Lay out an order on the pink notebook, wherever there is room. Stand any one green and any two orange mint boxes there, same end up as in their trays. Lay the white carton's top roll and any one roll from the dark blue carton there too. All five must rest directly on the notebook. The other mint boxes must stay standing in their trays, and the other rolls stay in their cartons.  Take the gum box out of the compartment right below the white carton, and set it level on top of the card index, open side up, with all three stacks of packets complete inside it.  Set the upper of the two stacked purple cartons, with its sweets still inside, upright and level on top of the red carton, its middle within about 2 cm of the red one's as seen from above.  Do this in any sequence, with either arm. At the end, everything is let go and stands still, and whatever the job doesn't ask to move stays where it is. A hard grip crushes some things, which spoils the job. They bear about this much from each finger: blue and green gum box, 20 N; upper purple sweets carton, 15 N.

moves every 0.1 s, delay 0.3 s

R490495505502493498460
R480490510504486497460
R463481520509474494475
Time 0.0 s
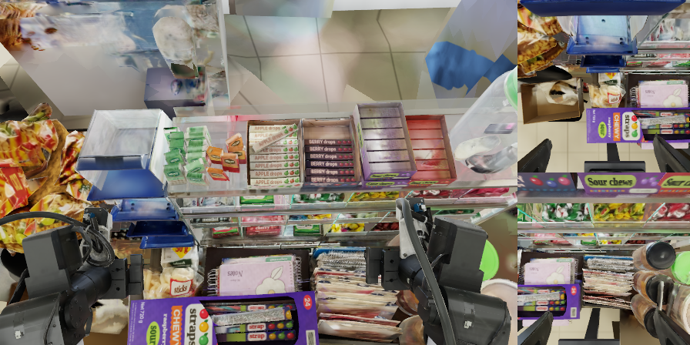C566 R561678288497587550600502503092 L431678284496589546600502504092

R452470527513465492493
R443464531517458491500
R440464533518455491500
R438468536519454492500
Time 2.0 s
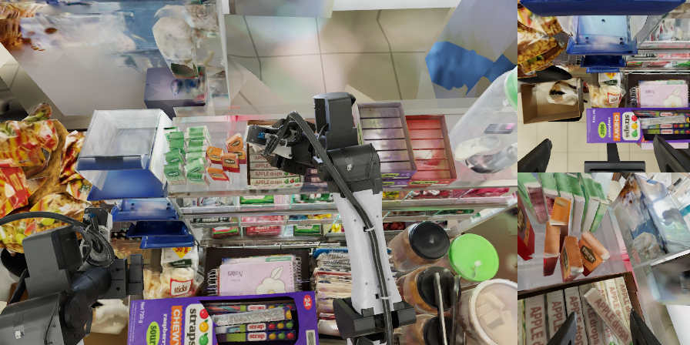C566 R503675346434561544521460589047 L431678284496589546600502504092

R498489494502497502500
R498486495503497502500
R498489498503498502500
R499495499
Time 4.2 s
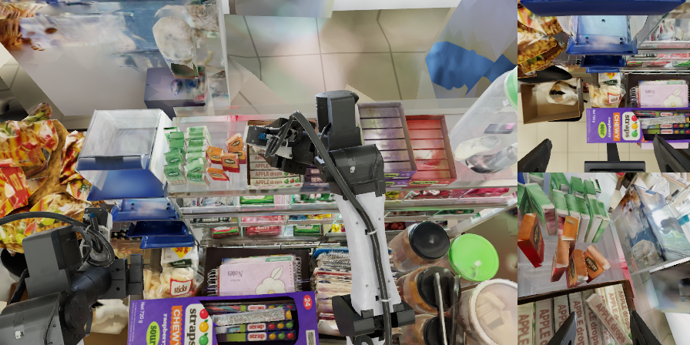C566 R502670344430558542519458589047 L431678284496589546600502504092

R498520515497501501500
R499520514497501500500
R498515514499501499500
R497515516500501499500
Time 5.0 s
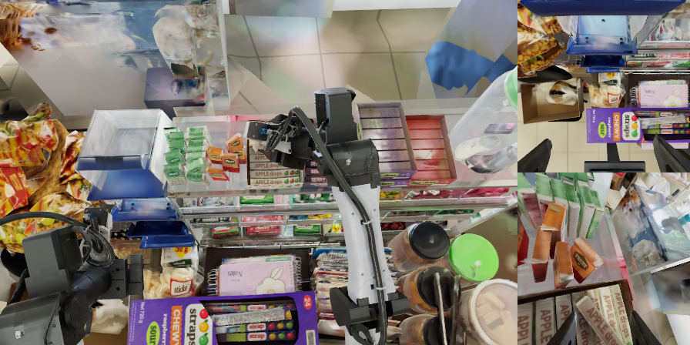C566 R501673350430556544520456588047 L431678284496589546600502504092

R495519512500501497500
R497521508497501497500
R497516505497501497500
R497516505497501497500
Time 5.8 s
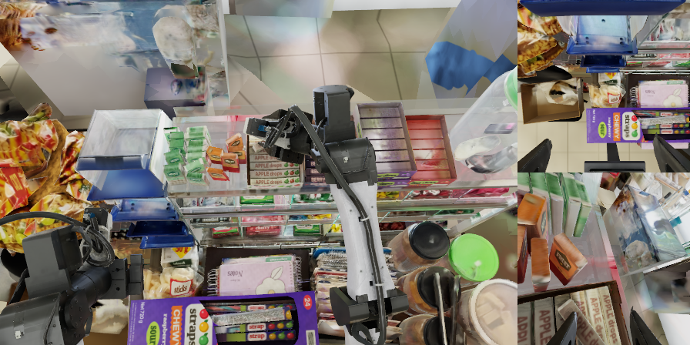C566 R502674353431555547521453586047 L431678284496589546600502504092

R497514503497500498500
R497513502497500499500
R498513502497500499500
R498513501497500499500
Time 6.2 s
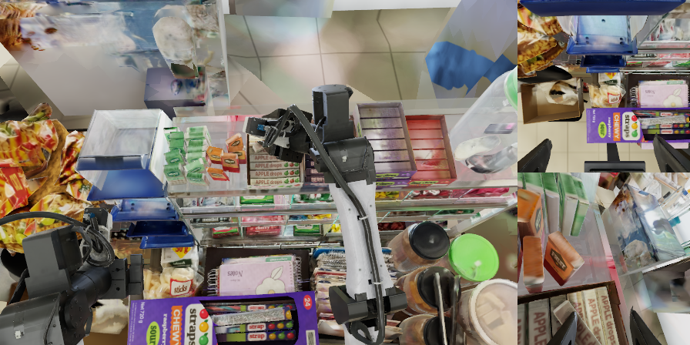C566 R501675354431555547521452585047 L431678284496589546600502504092

R499513501496500499500
R500513500496500498500
R500512501497500498500
R500511501497500499500
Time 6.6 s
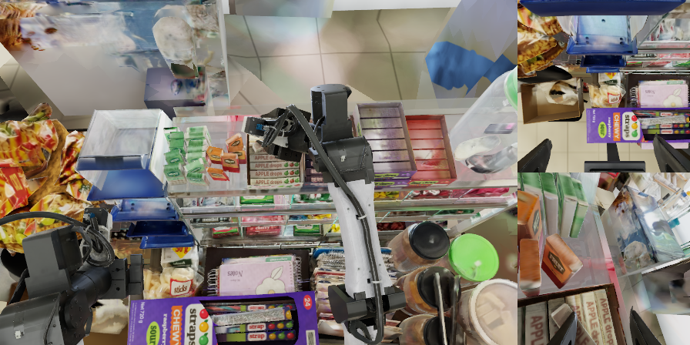C566 R501675354431554547520452585047 L431678284496589546600502504092

R500511501497500499500
R500512501497500499500
R500512500496500499500
R500513500496500499500
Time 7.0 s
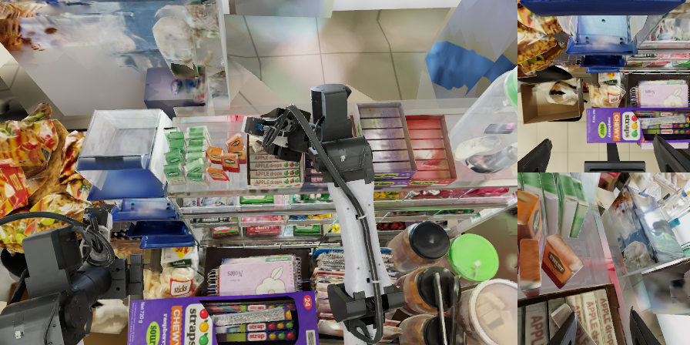C566 R501675354431554547520452585047 L431678284496589546600502504092

R500512500497500499500
R500512500496500499500
R501513500496501498500
R501502497499501499500
R502493494501501499500
R503487490501501499500
R503479487503501500500
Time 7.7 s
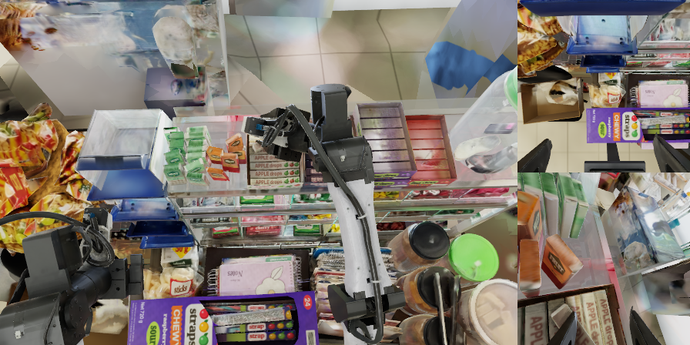C566 R501675354430554547520452585047 L431678284496589546600502504092

R503478488503500500500
R503481488
R503479492504500501500
R503481497505500502500
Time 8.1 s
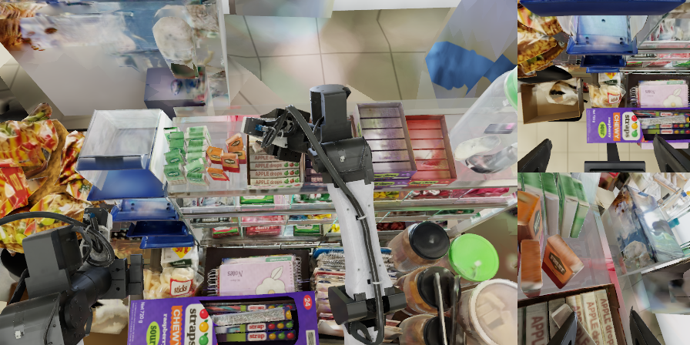C566 R501675354431555547520452585047 L431678284496589546600502504092

R503481497505500502500
R503481497505500502500
R503482496504500502500
R503484495503500502500
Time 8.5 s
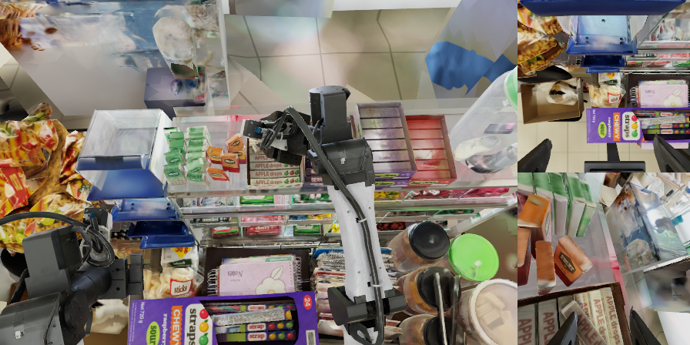C566 R501675352432557547520453586047 L431678284496589546600502504092

R503484495503500502500
R502485495503500502500
R501489495
R500496497
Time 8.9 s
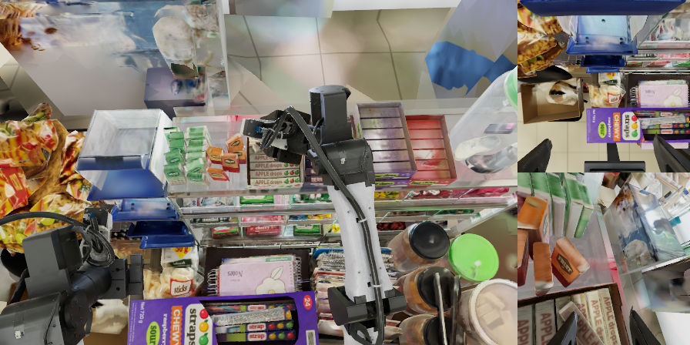C566 R501673352432555548520451585047 L431678284496589546600502504092

R499502499
R499505501
R499504501
hold
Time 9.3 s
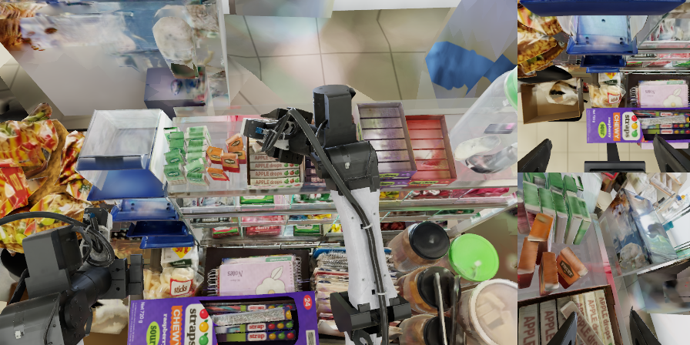C566 R501669351431553549520449584047 L431678284496589546600502504092

hold
R503502493496500499500
R505504486493500499500
R505506488492500500500
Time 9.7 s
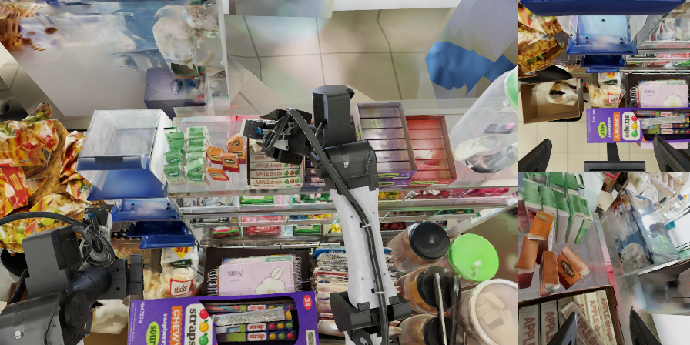C566 R501670351431553549520449584047 L431678284496589546600502504092

R505509491491500501500
R505508494493501501500
R505508500494501501500
R506510503494501501500
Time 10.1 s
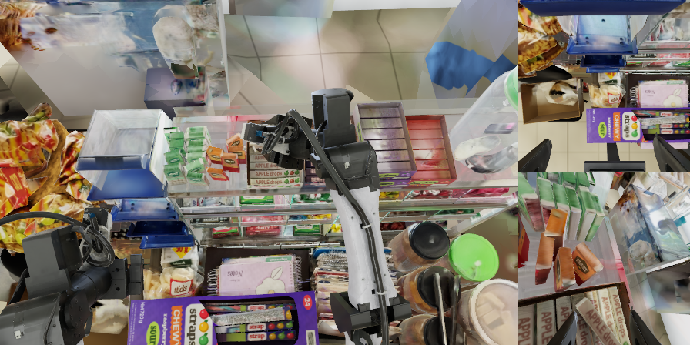C566 R501673346431558542519458589047 L431678284496589546600502504092

R505510506495501502500
R504517510495502501500
R504523511494502501500
R504524511493502500500
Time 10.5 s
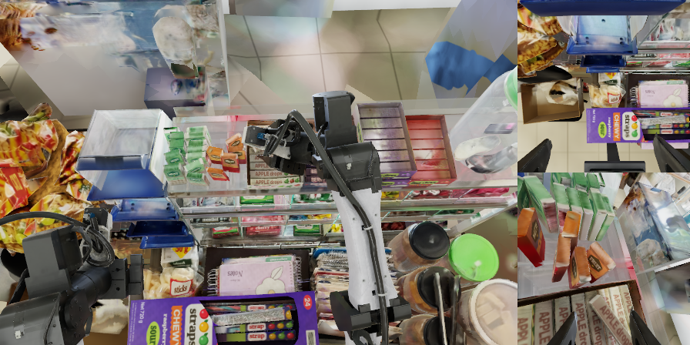C566 R501672344430559540519461590047 L431678284496589546600502504092

R505519508494501500500
R504514509496501500500
R503515511497501500500
R504516510497501500500
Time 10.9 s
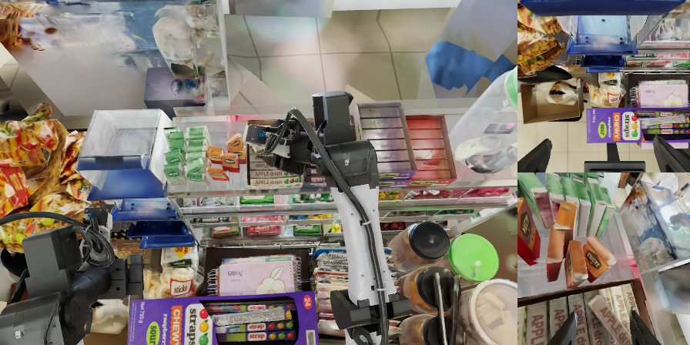C566 R501676345430560539519464591047 L431678284496589546600502504092

R504514508497501500500
R504513507497502500500
R505511506497502500500
R505509504497502499500
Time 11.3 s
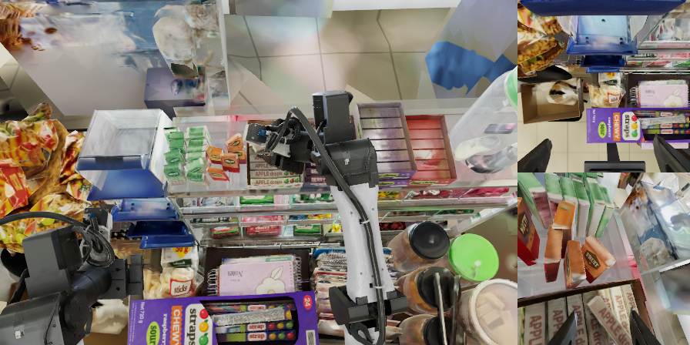C566 R501677346429559538519464591047 L431678284496589546600502504092

R505503503
R503502503
R501505505
R500509505
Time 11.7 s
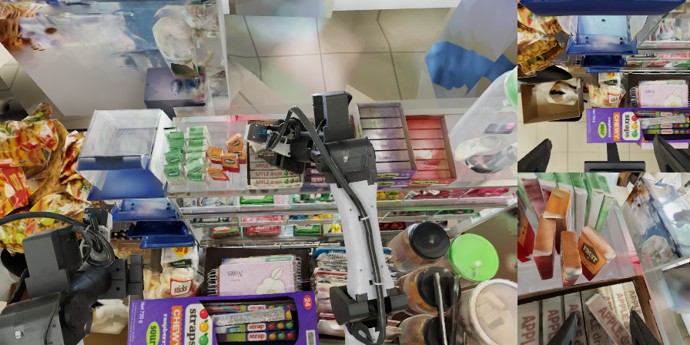C566 R502678346429560537520466592047 L431678284496589546600502504092

R500508503
R501503502
hold
hold
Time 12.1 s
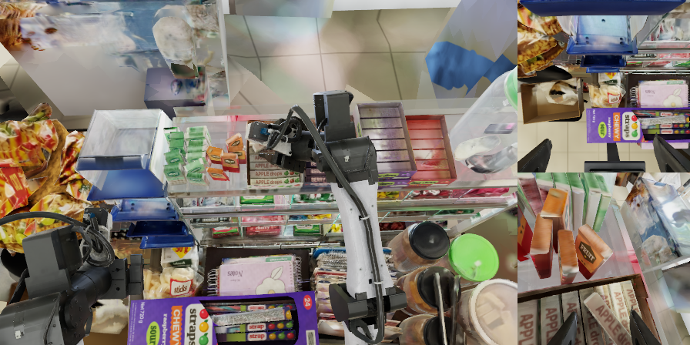C566 R502680347430561537520467592047 L431678284496589546600502504092

hold
hold
hold
hold
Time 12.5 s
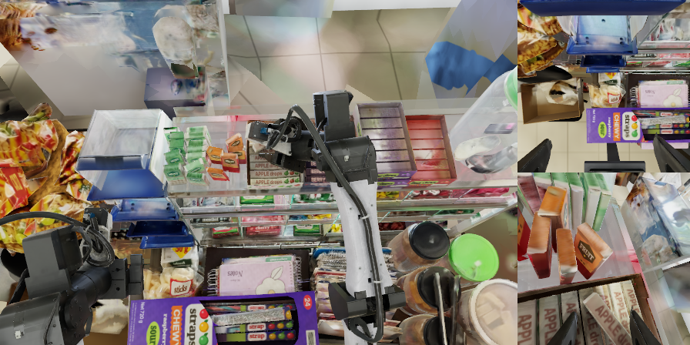C566 R502679347430560538520467592047 L431678284496589546600502504092

hold
hold
hold
R500501501
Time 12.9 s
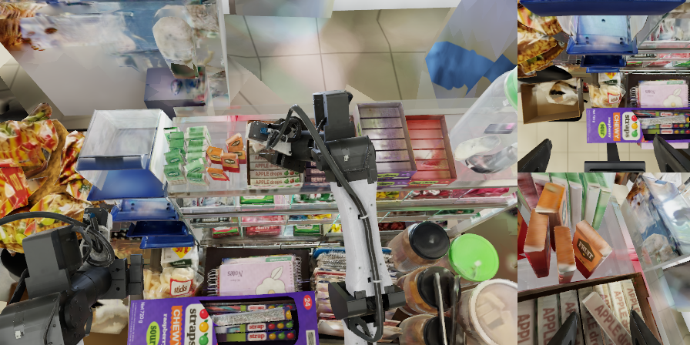C566 R502680348430561538521467592047 L431678284496589546600502504092

R499502503501500500500
R499502506502500500500
R498502507503499500500
R497504507503499499500
R497502508504499499500
R496501509505500499500
R495501509506500498500
R494503506504499498500
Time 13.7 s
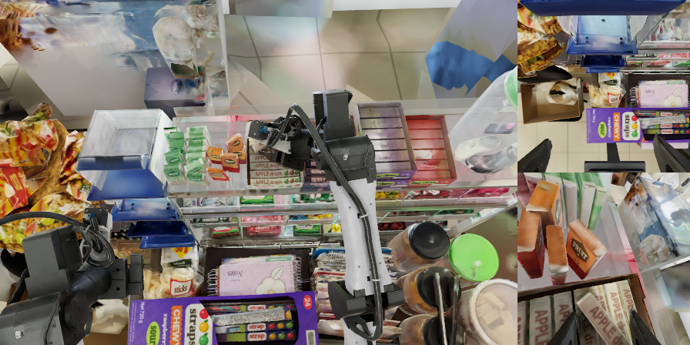C566 R502680349430560539521465591047 L431678284496589546600502504092

R494502502503499498500
R493501502504499498500
R493501503504499498500
R494501499502499497500
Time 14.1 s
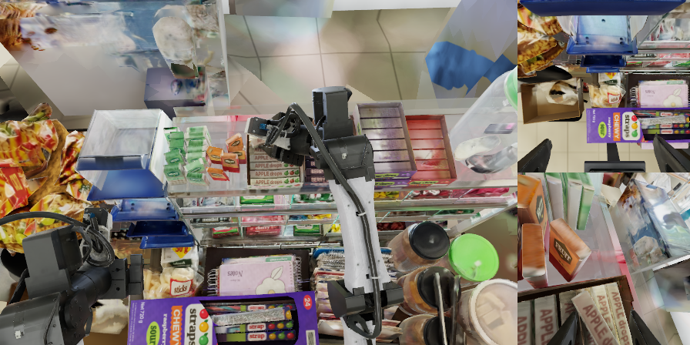C566 R502679353431558543522460589047 L431678284496589546600502504092

R496501497501499497500
R495501498502499498500
R494502498502498499500
R494502496
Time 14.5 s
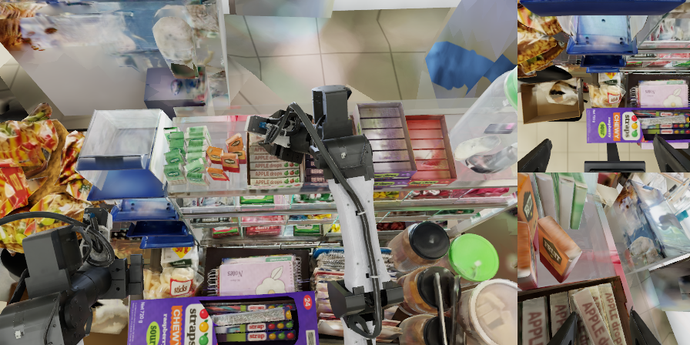C566 R502679355431557545522458588047 L431678284496589546600502504092

R495502493499498498500
R495502493499498498500
R495500495
R495500497
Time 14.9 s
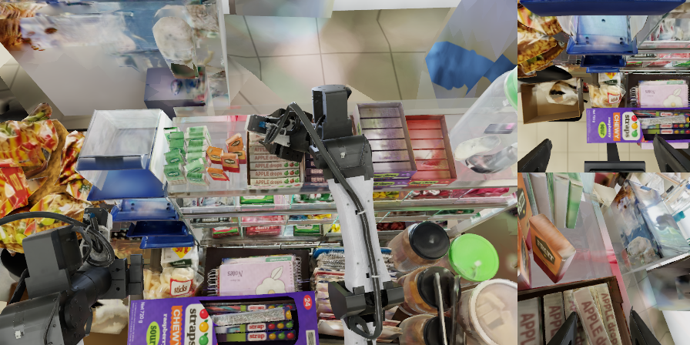C566 R502679356431556546523456587047 L431678284496589546600502504092

R495500498
R496501501
R498501502
R499501502
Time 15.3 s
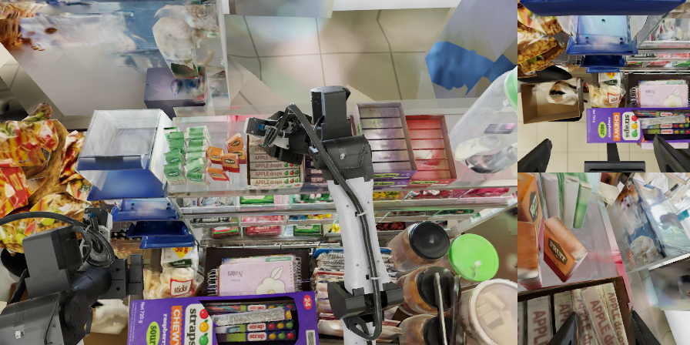C566 R501679354432558544520457588047 L431678284496589546600502504092

R499501502
R499501502
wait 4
R500501500500500500478
R500501500500500500478
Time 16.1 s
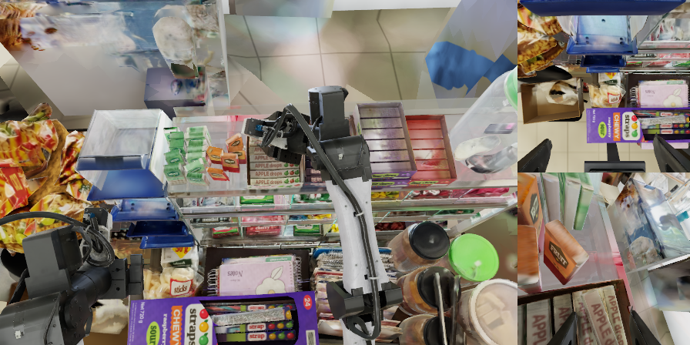C566 R501679354432558545520456588047 L431678284496589546600502504092

R500501499499500500489
R500501498
hold
R500497498
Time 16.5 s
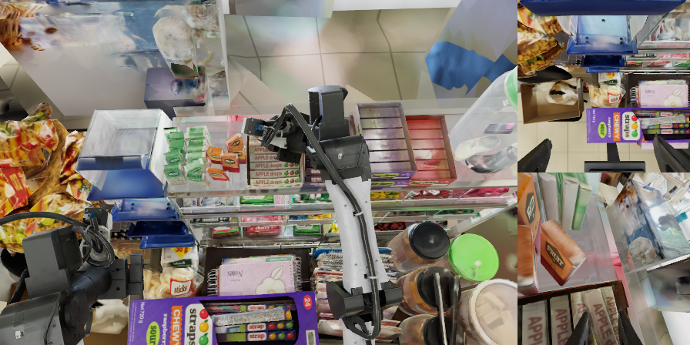C566 R501679355432558545520456587025 L431678284496589546600502504092

R499498499
R497497500501499501500
R496498502
R495498503502499501500
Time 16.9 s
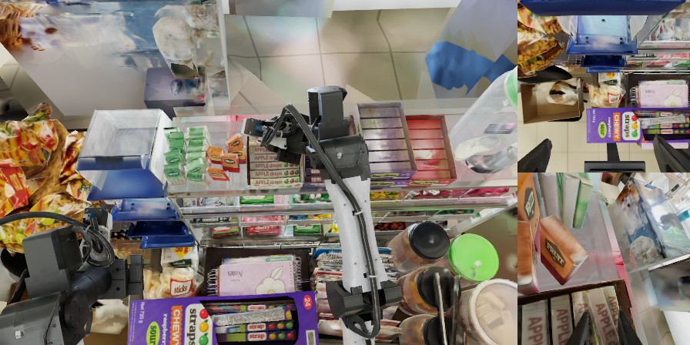C566 R501680354432558544520457588025 L431678284496589546600502504092

R495498503
R495498503502499502500
R495499504
R496499504
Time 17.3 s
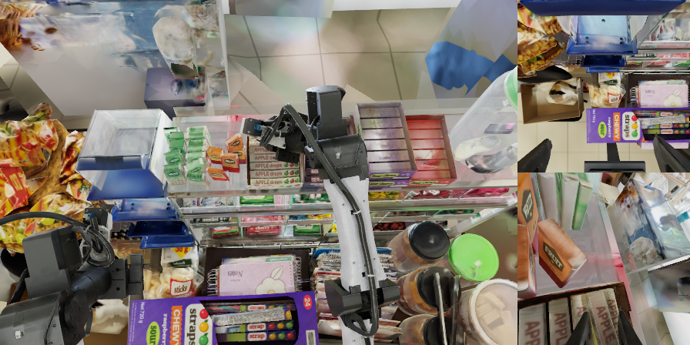C566 R500680355432558545520456587025 L431678284496589546600502504092

R497502502
R497501501
hold
hold
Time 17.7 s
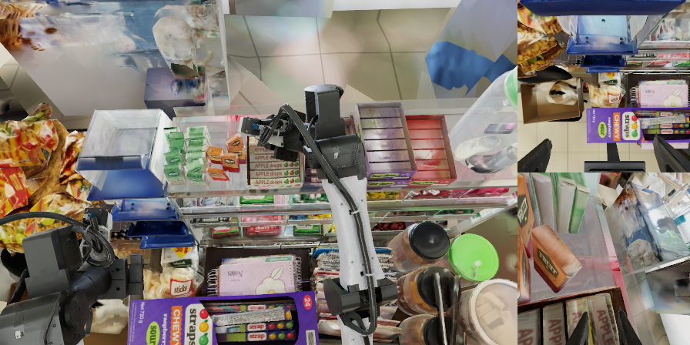C566 R499680357431556545520454587025 L431678284496589546600502504092

hold
hold
hold
hold
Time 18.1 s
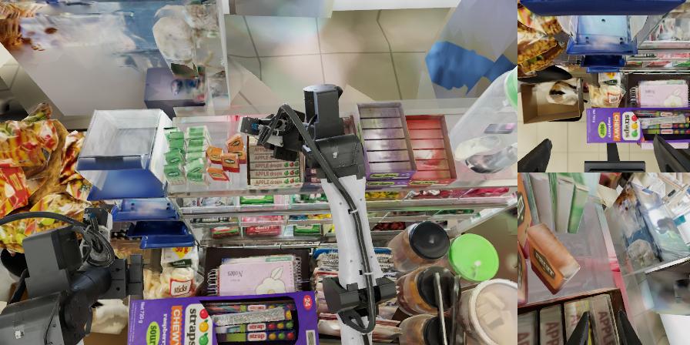C566 R499680357431556546519454587025 L431678284496589546600502504092

R499499501501500501500
R499498502502500500500
R499499503503500500500
R500499502
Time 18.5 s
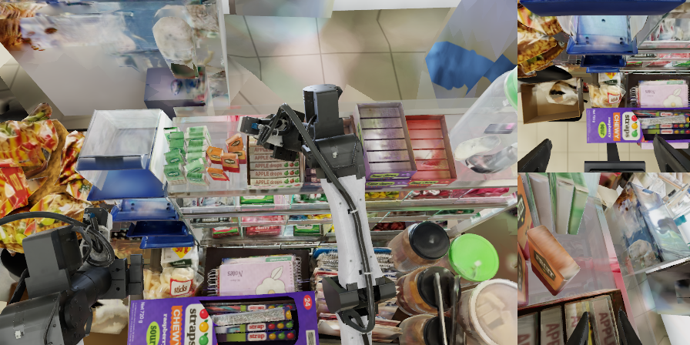C566 R498680357431556545520454587025 L431678284496589546600502504092

R502501499
R503501498
R503503498499501499500
R503504498498501499500
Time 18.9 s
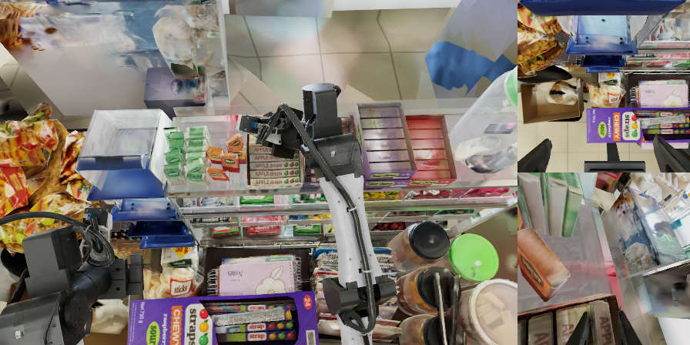C566 R497680359429554546520452586025 L431678284496589546600502504092

R503504497
R503504497
R503504497
R504504498
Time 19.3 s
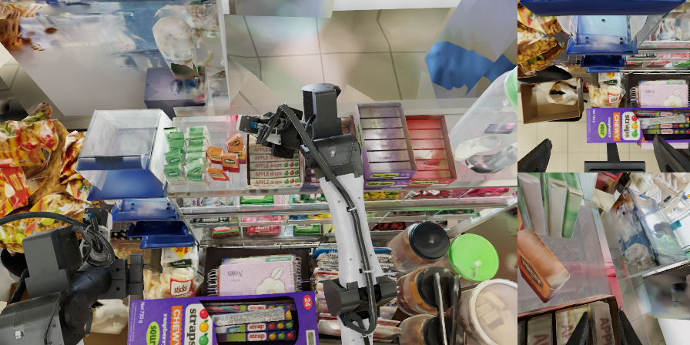C566 R497680359429553546520452585025 L431678284496589546600502504092

R504504498
R503503497
R503503498
R503503499
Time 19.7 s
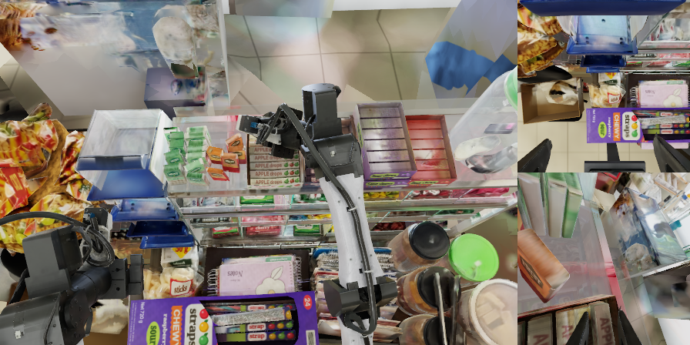C566 R497680359429553546520452586025 L431678284496589546600502504092

R503503500
R503502500
R502502500
R502503501
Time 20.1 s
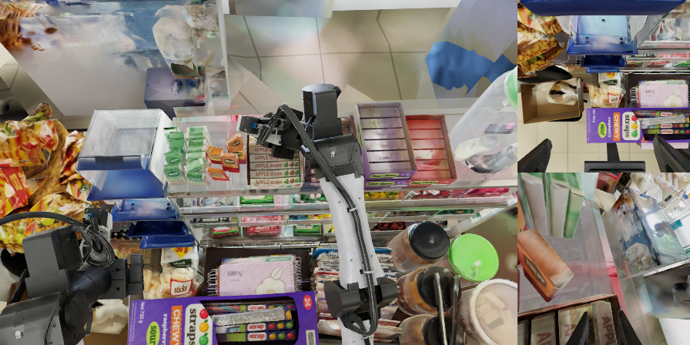C566 R497680358429554546520453586025 L431678284496589546600502504092

R502503502
R502502502
R501502502
R501502502
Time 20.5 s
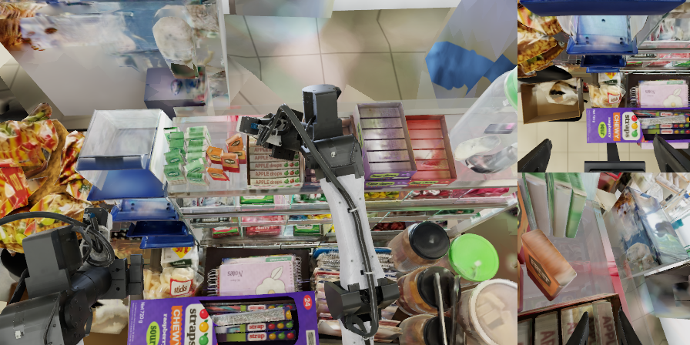C566 R497680357429554546520453586025 L431678284496589546600502504092

R501502501
R501502501
R501502501
R501502501
R501503501
R501502501500500499495
R500502501500500499495
R500501501500500499494
R500501501500500500494
R499502503501499500495
R498503503500499500495
R498503503500499500507
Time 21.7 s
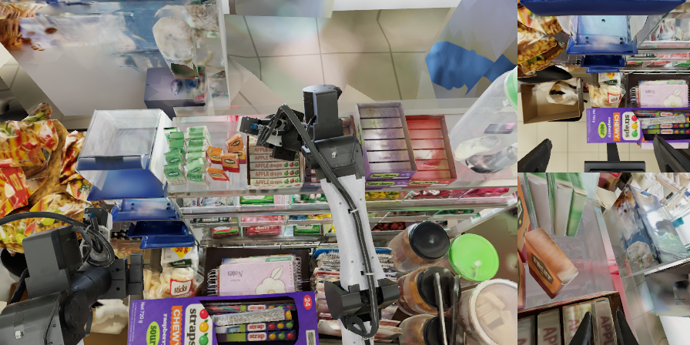C566 R498680357430555546520454586021 L431678284496589546600502504092

R499503503
R499503501
R499503500
R499503500
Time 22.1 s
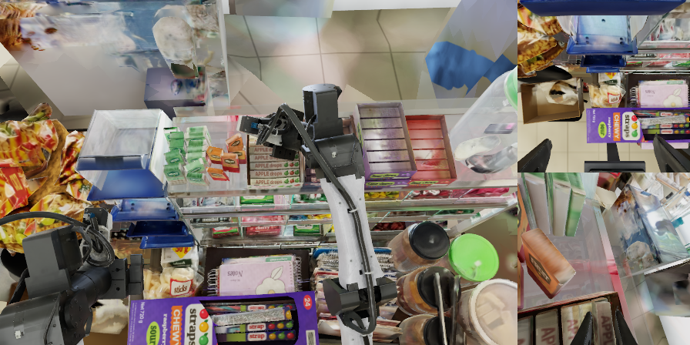C566 R498680357430555546520453586019 L431678284496589546600502504092

R500503500
R500503500
R500503500
R499503500
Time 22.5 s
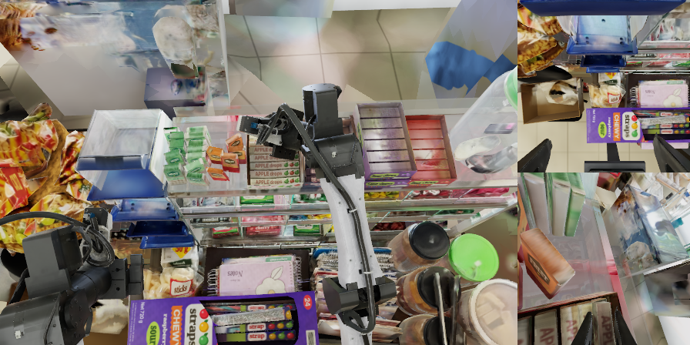C566 R498680358430555546520453586019 L431678284496589546600502504092

R500503500499500500507
R500503501
R500497499500500501500
R501490496502500501500
R502480492504500501500
R503470488505500502500
R504456482508500502500
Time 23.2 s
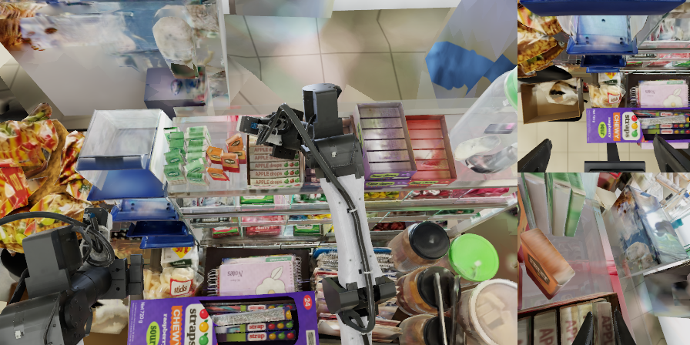C566 R498680358430554546519452586018 L431678284496589546600502504092

R505443476511501503500
R505443477511501503507
R504445480511500503500
R503449484511500504500
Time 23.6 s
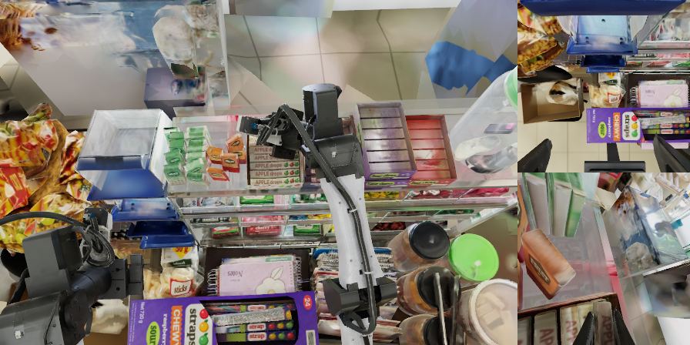C566 R498680357430555546519453586017 L431678284496589546600502504092

R502453487511499504507
R502455487510499504500
R502454486510499504500
R501455486510499504507
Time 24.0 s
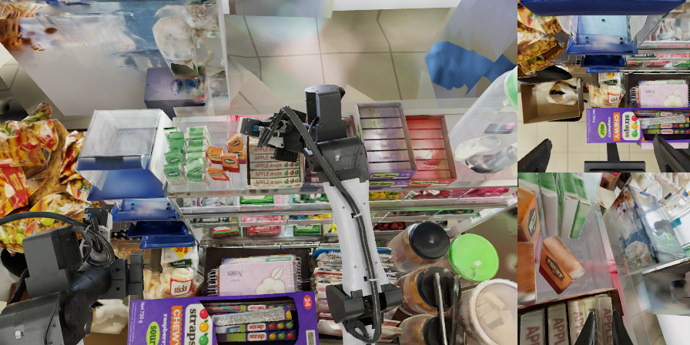C566 R499677355431555547520452585013 L431678284496589546600502504092

R501460487509499503500
R500471490506499503500
R499488496502499502507
R498501500
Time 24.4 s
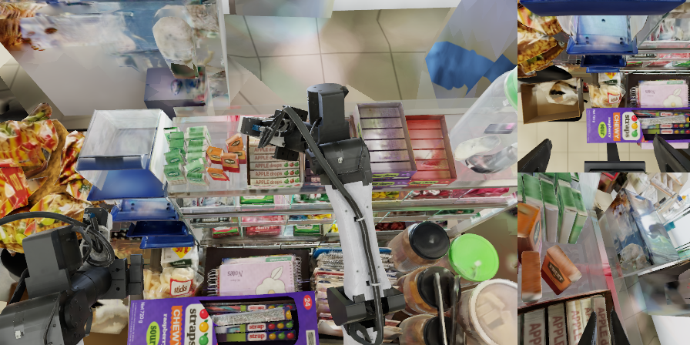C566 R499669353430551551520446582010 L431678284496589546600502504092

R498506502
R499508502498500500507
R499510503
R499510503497500500500
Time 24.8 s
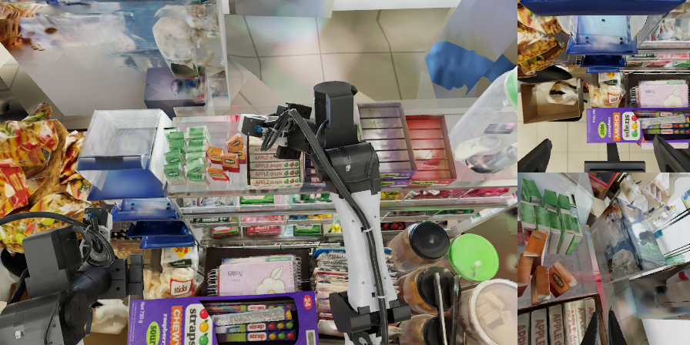C566 R499663352429547552521443579008 L431678284496589546600502504092

R500505501498501500507
R500503501
R500503501
R501503501499500499507
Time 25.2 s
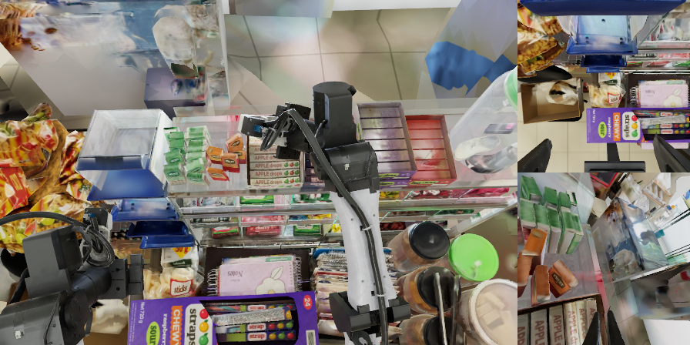C566 R499664352429548552521444580004 L431678284496589546600502504092

R501503501
R500501502
R499504503500500500507
R500505503
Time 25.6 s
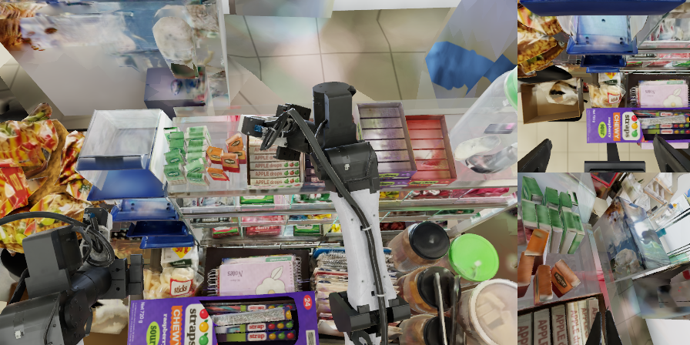C566 R499664351429548551521445581001 L431678284496589546600502504092

R500506502
hold
hold
hold
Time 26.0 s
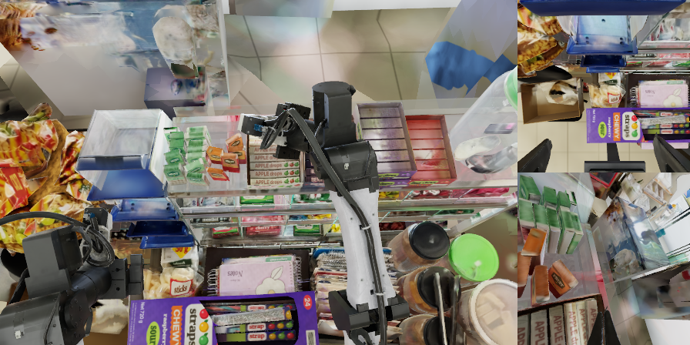C566 R499665352429548551521445581000 L431678284496589546600502504092

hold
R500497499
R500496498
R501496498
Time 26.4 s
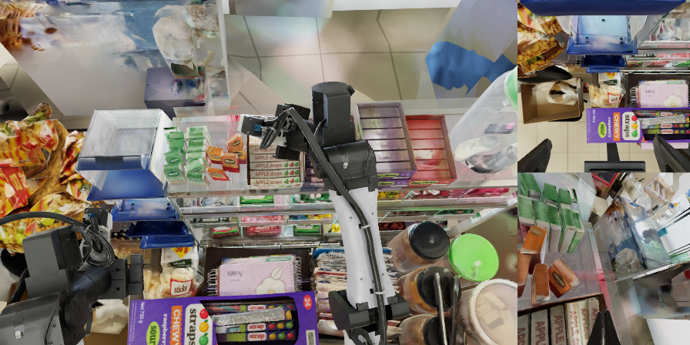C566 R499666352429549551521446581000 L431678284496589546600502504092

R501495498
R501492497
R500491497
R501491497
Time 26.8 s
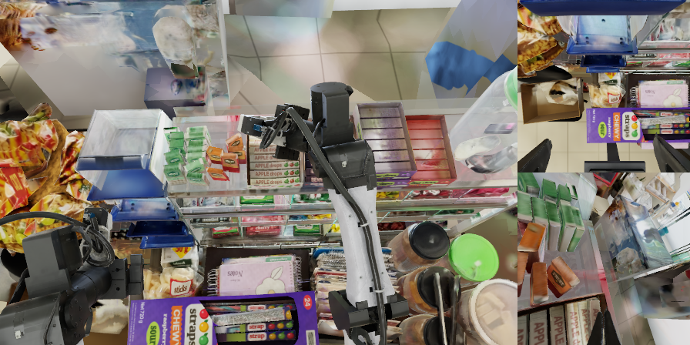C566 R499668353429549550521446582000 L431678284496589546600502504092

R504480494506503498500
R506470490510506496500
R512467491512511491500
R514473494512515487500
R514502508508519482500
R516525520504522479500
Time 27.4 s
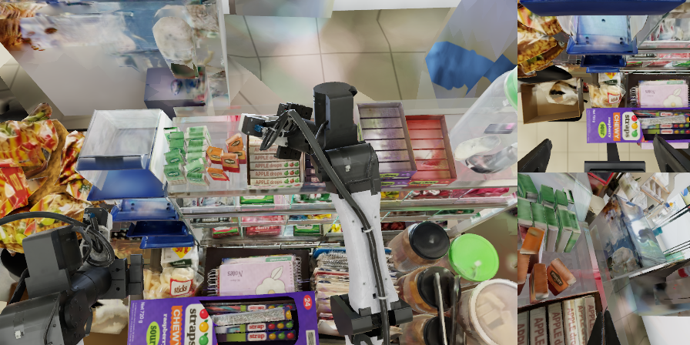C566 R501659350432546557523439576000 L431678284496589546600502504092

R519539525501524476500
R521543526500524475500
R521537522501522477500
R520535519500519479500
